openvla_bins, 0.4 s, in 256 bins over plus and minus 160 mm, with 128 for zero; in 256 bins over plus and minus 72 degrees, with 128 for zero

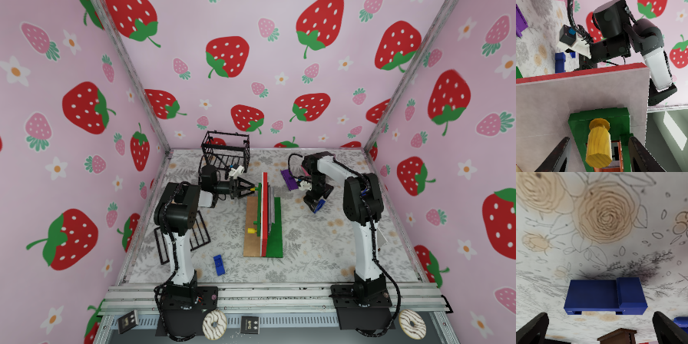R 279 142 954, 19 77 61, 73 -53 44, 91. L -26 70 873, 100 4 -1, 1 -49 -87, 50. Camera 878, 0 -62 -78

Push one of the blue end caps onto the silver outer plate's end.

131 140 137 128 128 128 254 122 130 129 111 124 127 138
